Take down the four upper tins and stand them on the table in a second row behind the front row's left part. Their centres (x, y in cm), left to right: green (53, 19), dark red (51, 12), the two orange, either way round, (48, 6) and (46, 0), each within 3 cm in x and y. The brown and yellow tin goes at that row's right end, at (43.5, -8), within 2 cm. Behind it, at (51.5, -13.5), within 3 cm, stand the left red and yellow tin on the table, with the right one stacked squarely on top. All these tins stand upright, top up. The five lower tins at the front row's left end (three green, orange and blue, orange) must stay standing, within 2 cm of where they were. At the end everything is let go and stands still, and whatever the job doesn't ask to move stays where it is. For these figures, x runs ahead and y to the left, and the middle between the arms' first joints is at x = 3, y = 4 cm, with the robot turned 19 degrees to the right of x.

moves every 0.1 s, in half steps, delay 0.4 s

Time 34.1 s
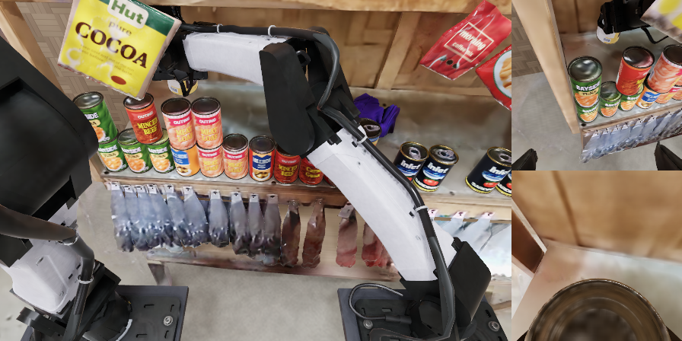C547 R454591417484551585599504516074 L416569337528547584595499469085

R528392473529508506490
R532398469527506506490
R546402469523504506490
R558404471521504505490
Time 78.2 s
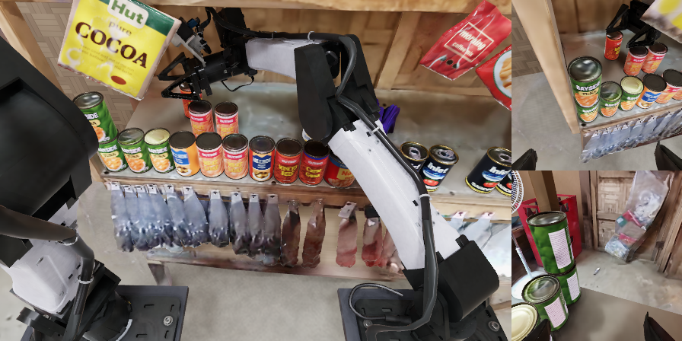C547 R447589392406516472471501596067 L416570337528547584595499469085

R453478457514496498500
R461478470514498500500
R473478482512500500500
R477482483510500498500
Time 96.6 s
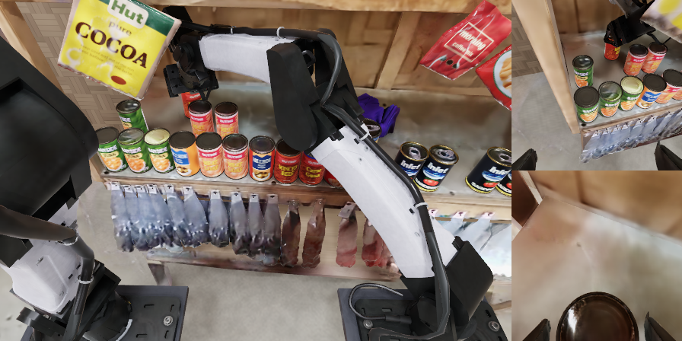C547 R458605416476569568594499535068 L416569337528547584595499469085

R498504502
R500508502
R500508502
R500508502
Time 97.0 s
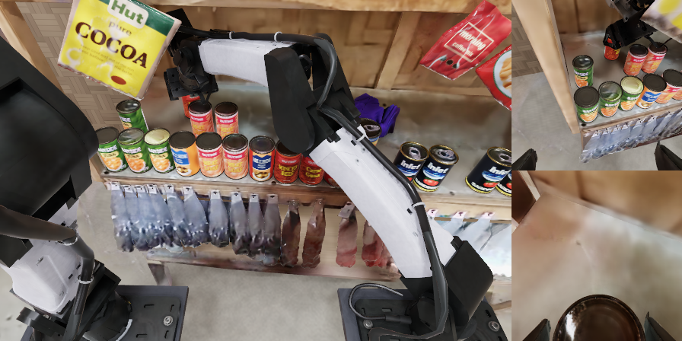C547 R457607416476569568594499535068 L416569337528547584595499469085

R500506500
hold
hold
hold
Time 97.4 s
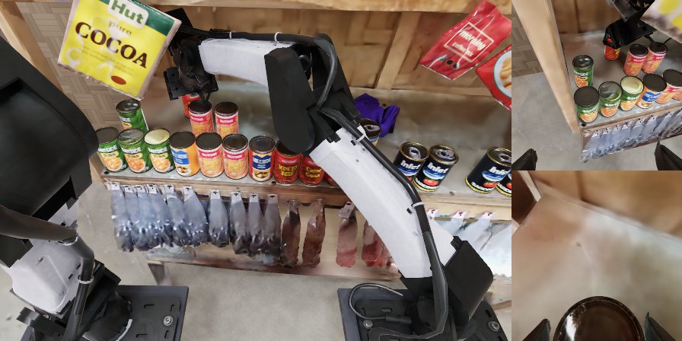C547 R457606417475569568594498535068 L416569337528547584595499469085

hold
hold
R491488497502498502474
R485476496505498503474
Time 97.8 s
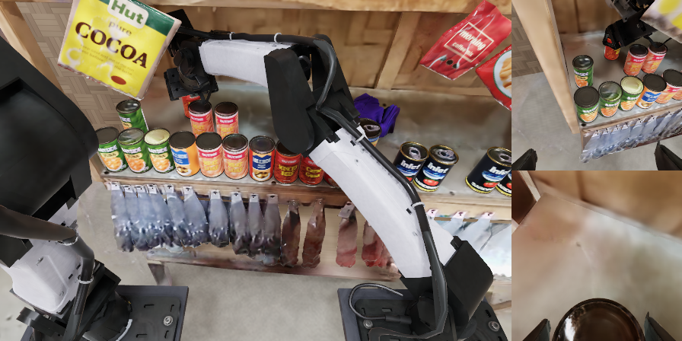C547 R457607417475569568593498536068 L416569337528547584595499469085

R485462494505498505488
R485446494505498505489
R478400491512500510489
R470352487519500515489
R468356489521500517490
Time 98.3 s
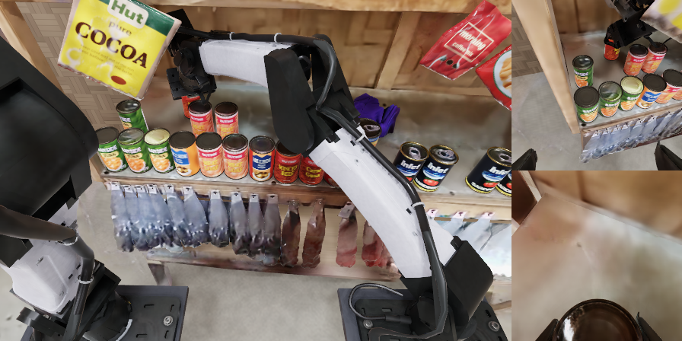C547 R457607417475569568593498536054 L416569337528547584595499469085

R458378478518494513490
R456402466516488510490
R448404464514476510490
R443406458513464508490
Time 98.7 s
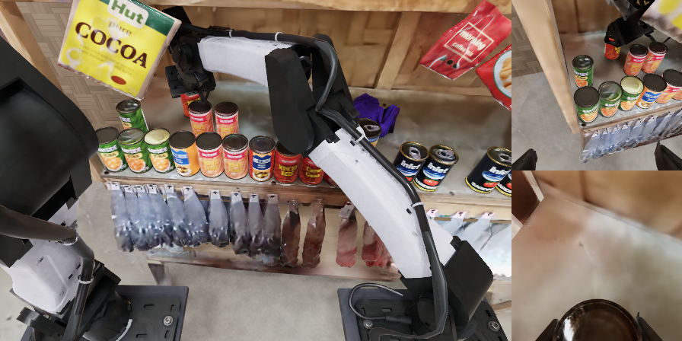C547 R456604416475569568593498537054 L416569337528547584595499469085

R450408467511456508490
R459408474511452508490
R463408473511450508490
R463408471512448510490
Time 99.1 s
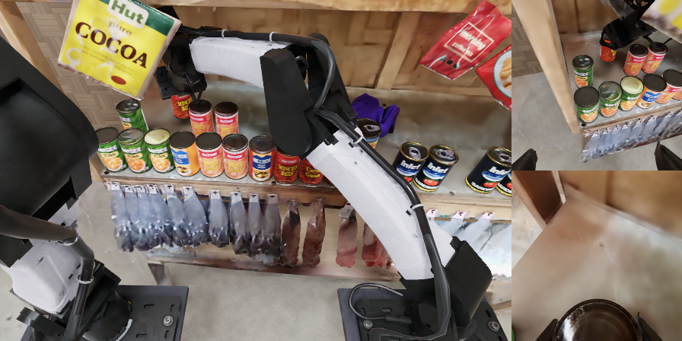C547 R450603412469568567590498543054 L416569337528547584595499469085

R470430476509446509490
R472454478507446507490
R476452475507446505490
R479452469507444505490
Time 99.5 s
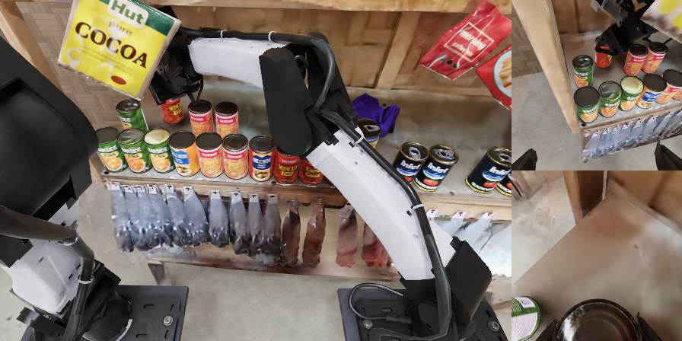C547 R444604408456569557578498563054 L416569337528547584595499469085

R479450467507444507490
R482456462507442507490
R488460459507444507490
R490462459507444507490
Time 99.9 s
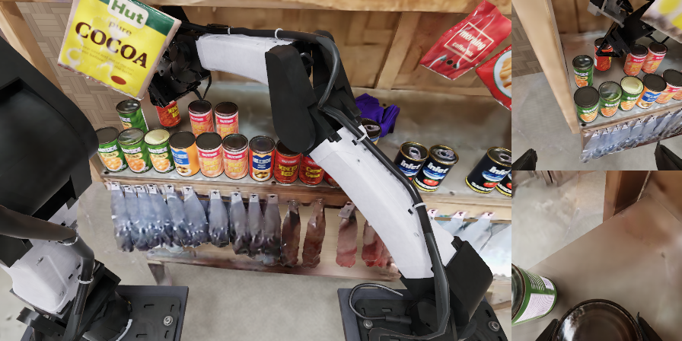C547 R443604405445570545563499578054 L416569337528547584595499469085

R493440457510450511490
R494416459512456514490
R495442466508468513490
R496462472505476509490
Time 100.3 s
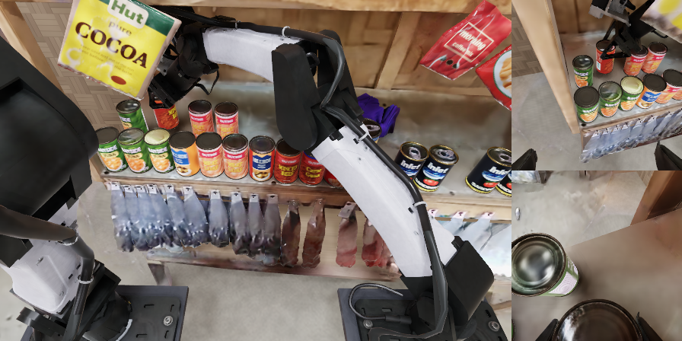C547 R442603399435571527538500593054 L416569337528547584595499469085

R495462481505484509490
R492460489505490509490
R493464493504492510490
R493468493504494510490
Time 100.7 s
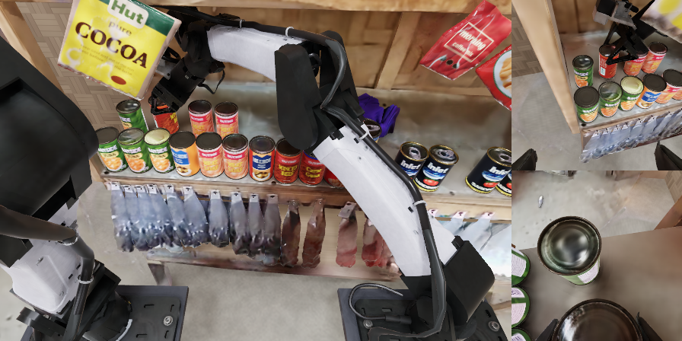C547 R442603395431570515521500598054 L416569337528547584595499469085

R495474493501496508490
R497480492499496506490
R498484490
R498488490
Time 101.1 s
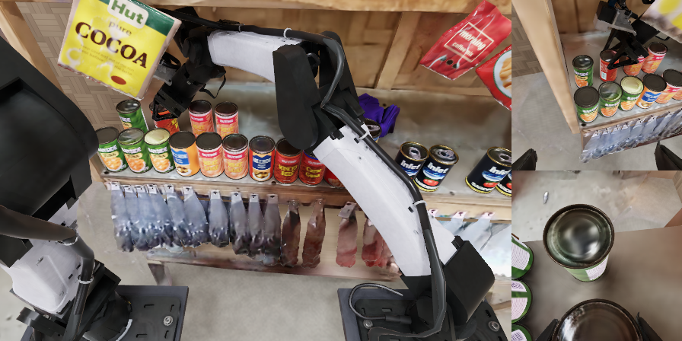C547 R442606394430570512516499599054 L416569337528547584595499469085

R498494490
R502498488496498501490
R502498488
R502498488
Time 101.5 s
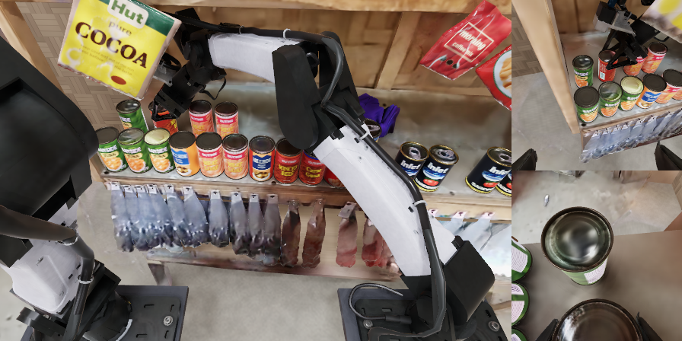C547 R442606394428569512515499599054 L416569337528547584595499469085

R502498488
R502498488
R502498488
R502498488
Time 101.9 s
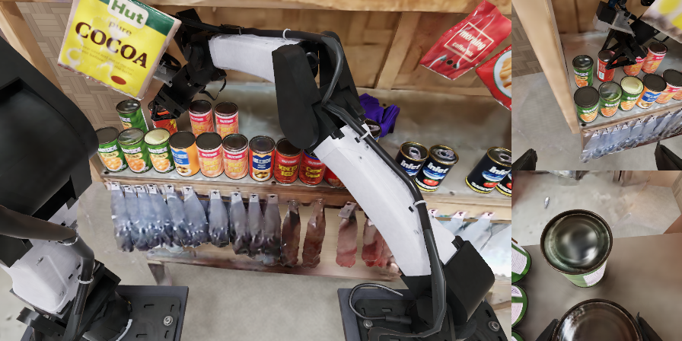C547 R441606395427568512515498599054 L416569337528547584595499469085

R502498488
R502498490
R501498492
R501498492
R499496494
R499496496
R498496498
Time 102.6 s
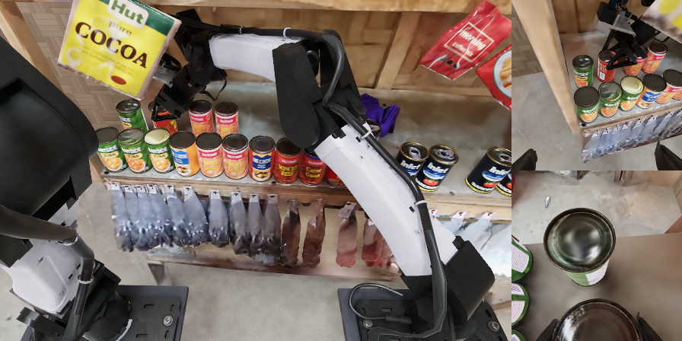C547 R442606394428568512514498599054 L416569337528547584595499469085

R498494500
R498496500
R498494500
R498496500
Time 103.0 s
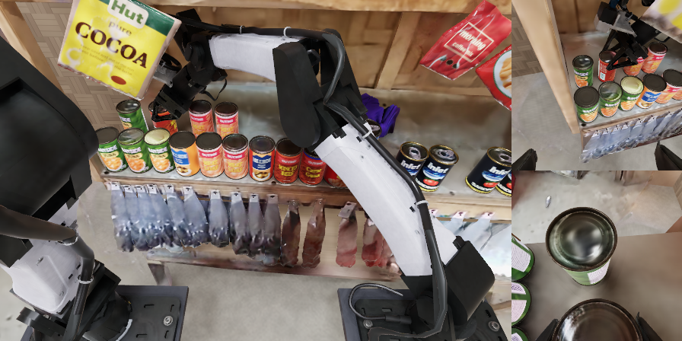C547 R442606394428568511514499599054 L416569337528547584595499469085

R498496502
R498496502
R498496502
R498496502
R498496502
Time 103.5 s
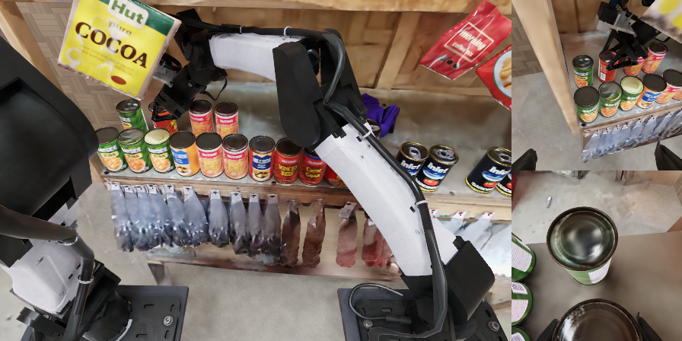C547 R442606394428568511515500599054 L416569337528547584595499469085

R495460507507500505530
R494424511513500508530
R496400513518500511518
R502384514518500511500
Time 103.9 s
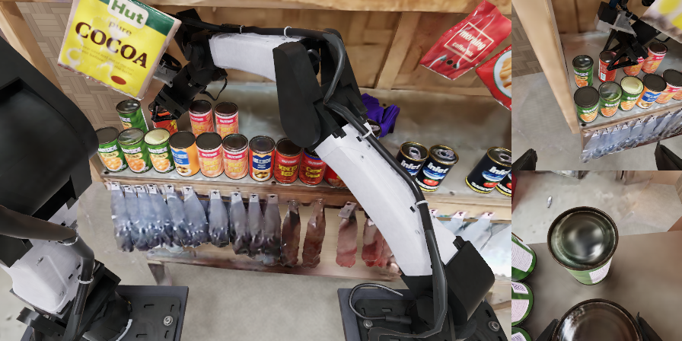C547 R442606393428568511515500599054 L416569337528547584595499469085

R505390509516500510500
R504400510518500509500
R489450510511500508500
R477496506505498505500
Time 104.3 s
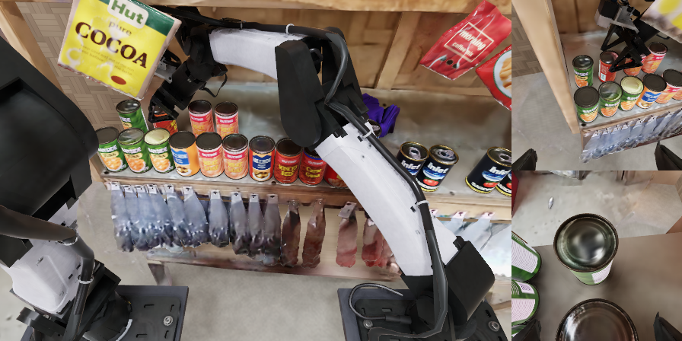C547 R442603393428568510515501599083 L416569337528547584595499469085

R474514504
R464538502501502504500
R451556496497506505500
R436510490502510514500
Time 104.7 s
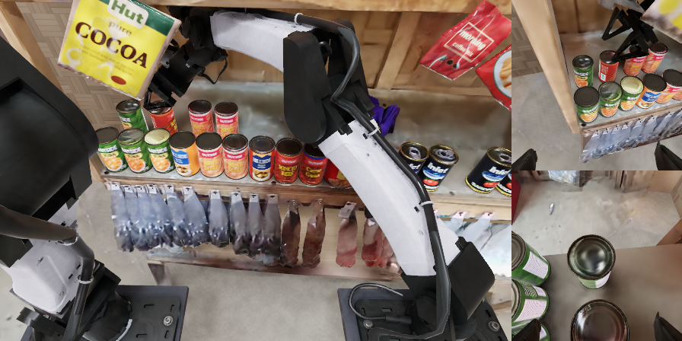C547 R442594393426566512515499599083 L416569337528547584595499469085

R431468486507516519500
R441468487507520519500
R452460493507524519500
R471456496507526519500
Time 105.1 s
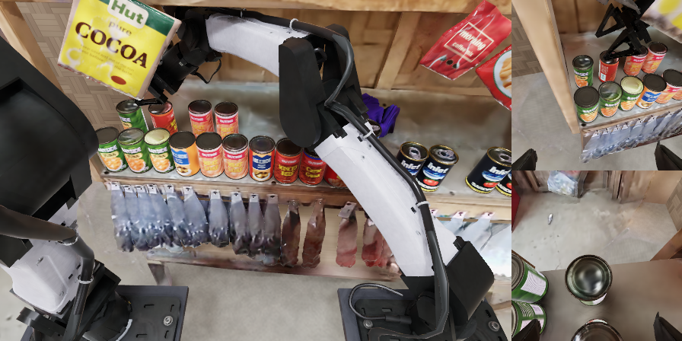C547 R436592393422561514516499599083 L416569337528547584595499469085

R486460500509530517500
R501468496508530515500
R513472492508530513500
R528476487508528513500
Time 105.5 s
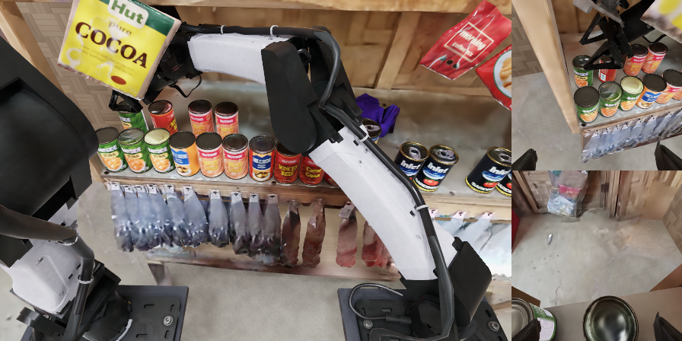C547 R425592390416551519522500598083 L416569337528547584595499469085

R540476486510528513500
R562480480510530511500
R575482476510530511500
R557480487507524507500
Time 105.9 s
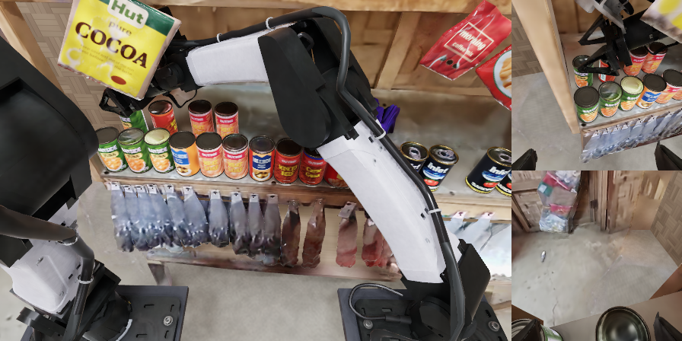C547 R424591387414543529532500595083 L416569337528547584595499469085

R560480493509524505500
R570482493511524504500
R587486488511526504500
R566480498509520505500
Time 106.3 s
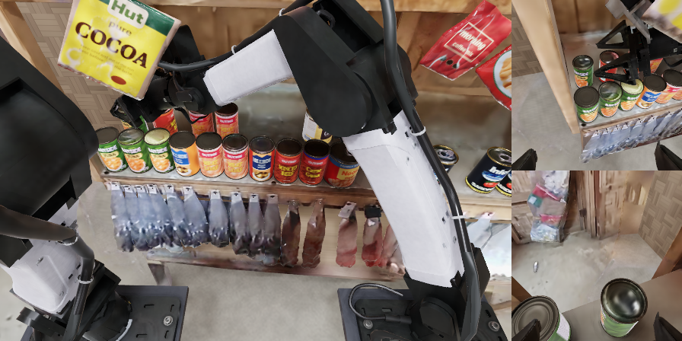C547 R432591382415537538541501591083 L416569337528547584595499469085

R568482497509520503500
R580484496511522504500
R595488489511524504500
R576486496509520503500
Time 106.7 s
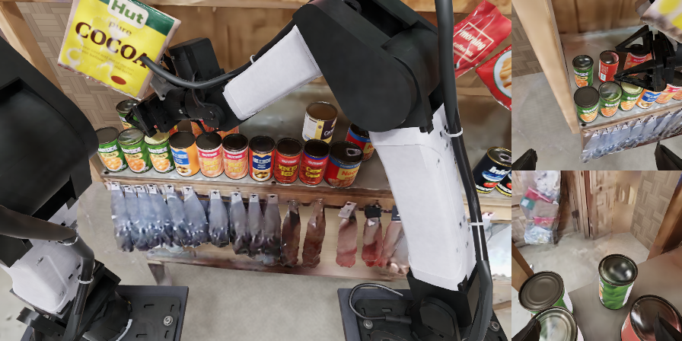C547 R442592377418535544548501588083 L416569337528547584595499469085

R576486496508520501500
R582488491510520502500
R595490487510522502500
R576490496508520501500
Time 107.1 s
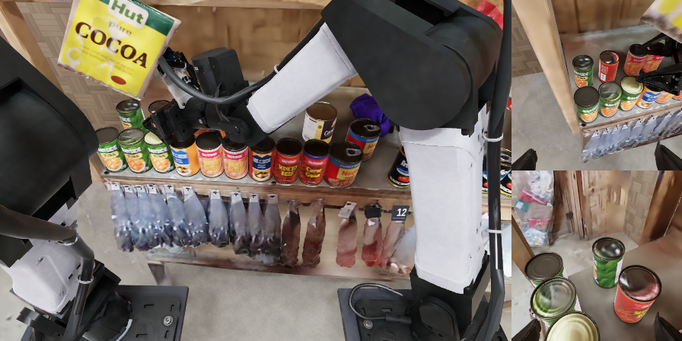C547 R451592373419533549552501585083 L416569337528547584595499469085

R576490496508520499500
R584490491508520501500
R597492485508520501500
R578490494508518501500
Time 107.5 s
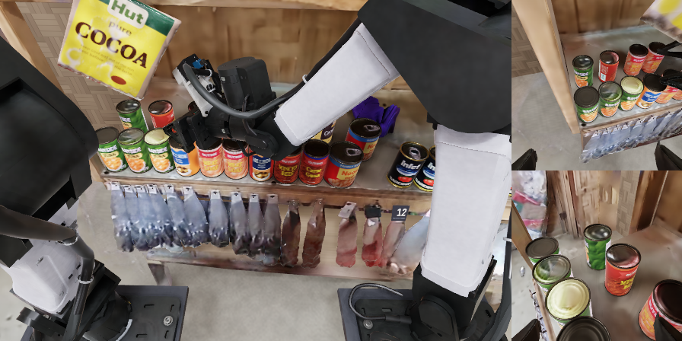C547 R464592368422533554557501582083 L416569337528547584595499469085

R576492492508518499500
R581494489508518499500
R595496485508520499500
R576494492510518498500
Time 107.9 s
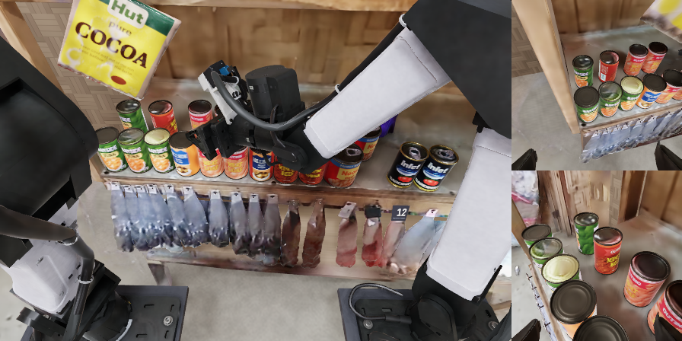C547 R475592364425533558561502579083 L416569337528547584595499469085

R575496490508516499500
R583498487508516497500
R594498481508516497500
R571498485508512497500
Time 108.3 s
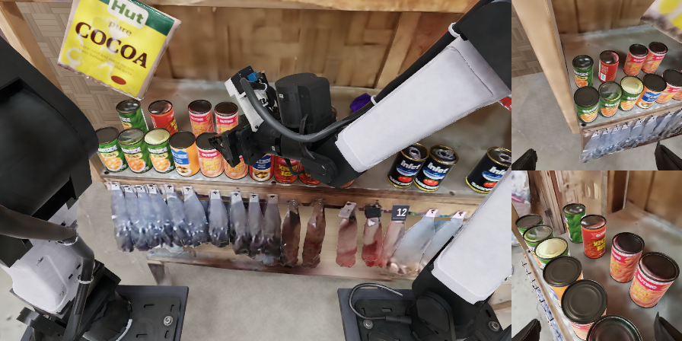C547 R486593360429533562566502575083 L416569337528547584595499469085

R570506481505510495500
R577512478503510493500
R591512474503512491500
R568506479507508493500
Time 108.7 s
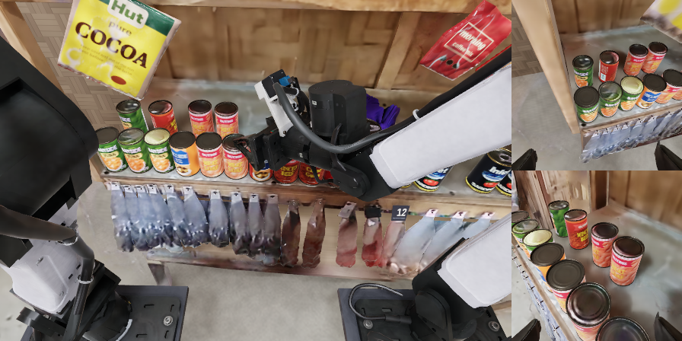C547 R499592358433532567571501570083 L416569337528547584595499469085

R564506480507506493500
R573514476505506491500
R577514476505506491500
R575510476507506493500
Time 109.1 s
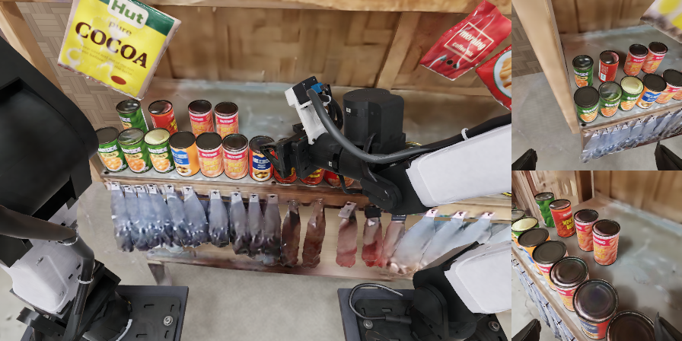C547 R511593354438534571575502566083 L416569337528547584595499469085

R575514474505504491500
R553514478505500491500
R551514480507498491500
R562522480503500491500
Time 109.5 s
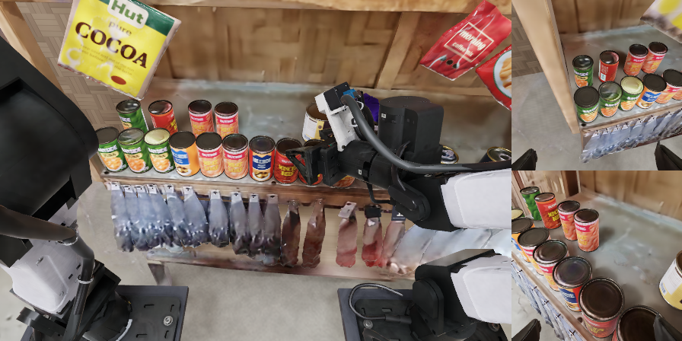C547 R522593351442535573579502562083 L416569337528547584595499469085

R568526479502500490500
R557522487505496491500
R545522493506492489500
R536522496504492489500
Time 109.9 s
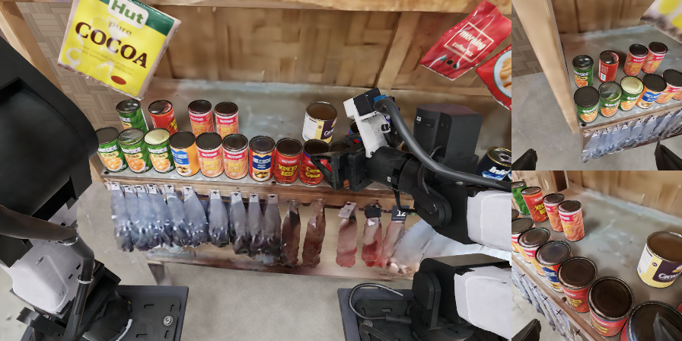C547 R534595348446537576582502557083 L416569337528547584595499469085

R528518498505492491500
R519514505507492491500
R512512510507492491500
R510510513509494491500
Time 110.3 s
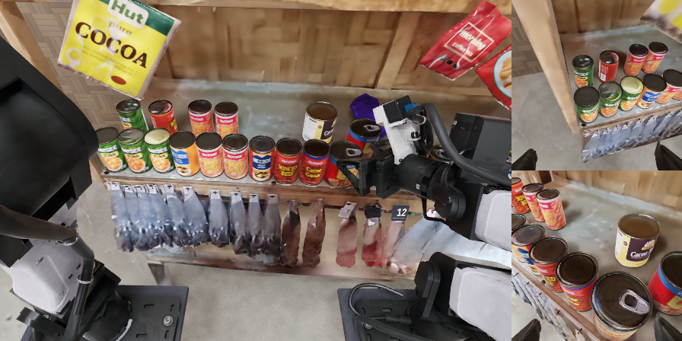C547 R545598347450539577584502554083 L416569337528547584595499469085

R512506514509496491500
R512506514509498491500
R512506514507498491500
R514508514507498491500
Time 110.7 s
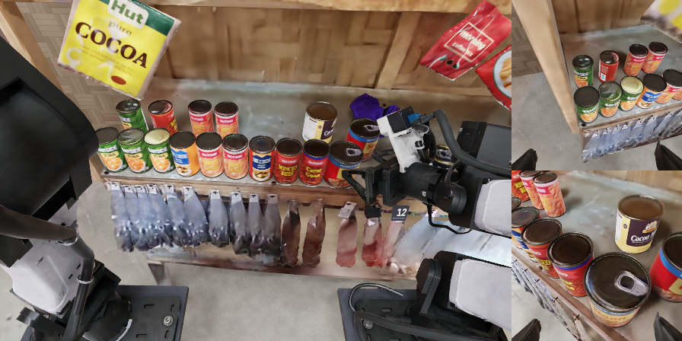C547 R548603346447542574583505556083 L416569337528547584595499469085

R514502514509500491500
R512494514511500490500
R510490513511500492500
R510492513509500493500
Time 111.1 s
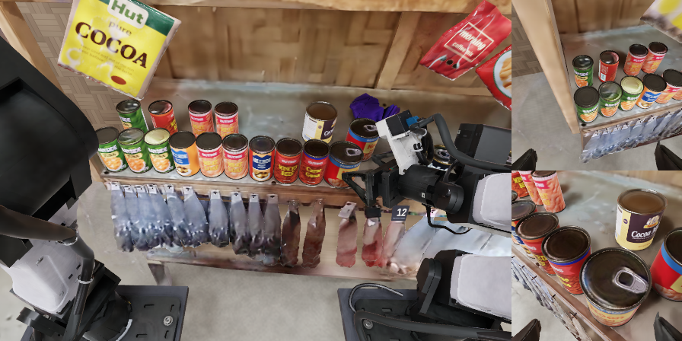C547 R548605347446543573582506557083 L416569337528547584595499469085

R510492511509500493500
R510492511509500491500
R508492511507500493500
R505494509505500495500
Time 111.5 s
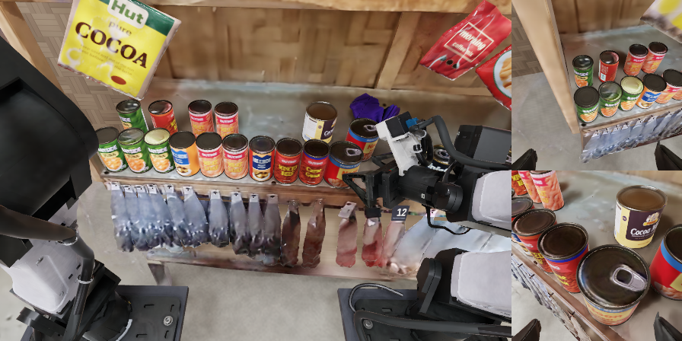C547 R549606347446543573582505557083 L416569337528547584595499469085

R505498505
R504502501
hold
hold
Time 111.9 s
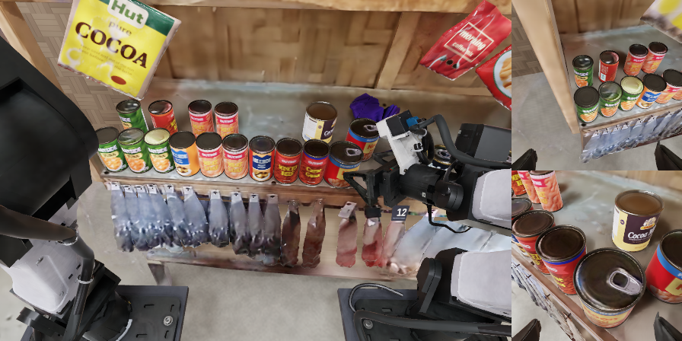C547 R549605348447542574582502558083 L416569337528547584595499469085

hold
hold
R494512511498498500500
R487524522496494499500
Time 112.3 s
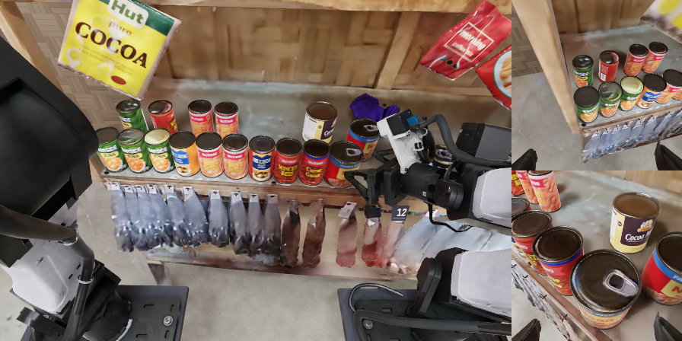C547 R550605349447541574582501558083 L416569337528547584595499469085

R483532531492494501500
R481528531492494501500
R487518520494498501500
R488514516
R486514516
R488514512494502503500
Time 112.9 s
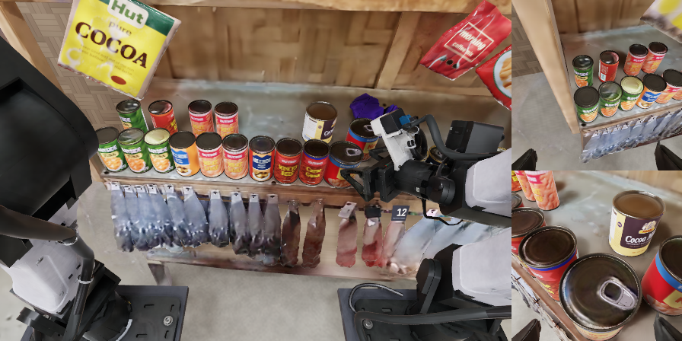C547 R549607352446542573580499560083 L416569337528547584595499469085

R490512512492502503500
R490508512494504503500
R488506516
R490508514496504501500
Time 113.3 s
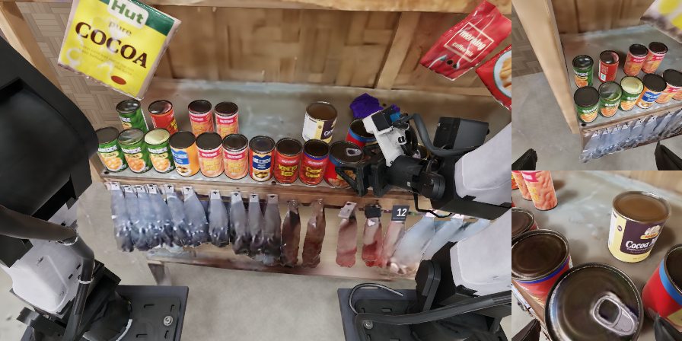C547 R547609357445542572579498561083 L416569337528547584595499469085

R490508514
R492506513498504500500
R493506509
R496508503
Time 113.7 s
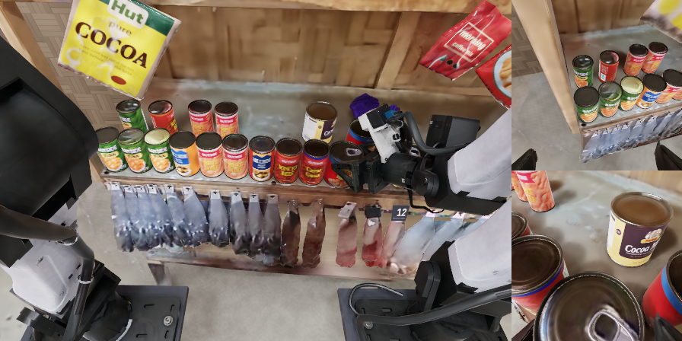C547 R546610360445542572579499561083 L416569337528547584595499469085

R498506500
R498506500
R498504500
R498506500
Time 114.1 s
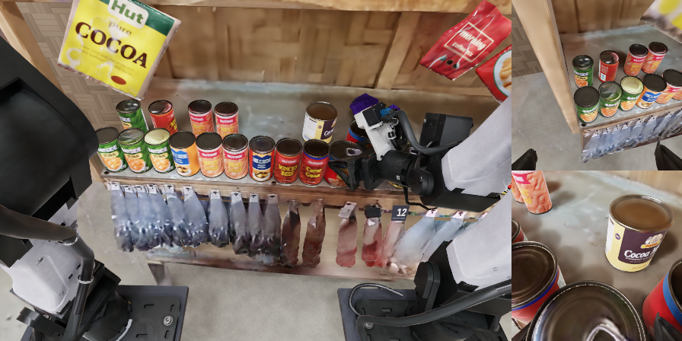C547 R545611361445542573579498561083 L416569337528547584595499469085

R498504500
hold
hold
hold
